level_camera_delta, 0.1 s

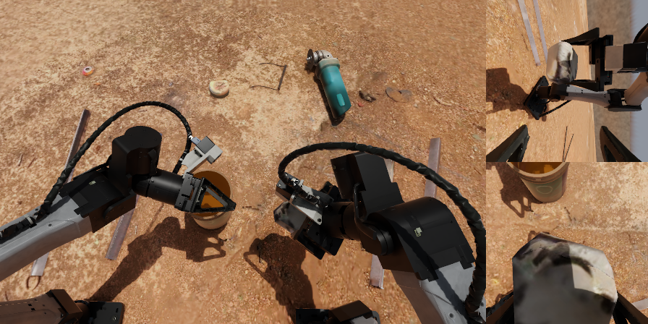R 126 521 132, -31 92 26, 56 -5 83, 83. L -32 489 147, 94 24 -24, 18 -95 -25, 70. Camera 759, 0 90 44, 100 0 0

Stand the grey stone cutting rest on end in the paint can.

R479479451517490504479 L541502473493519486497
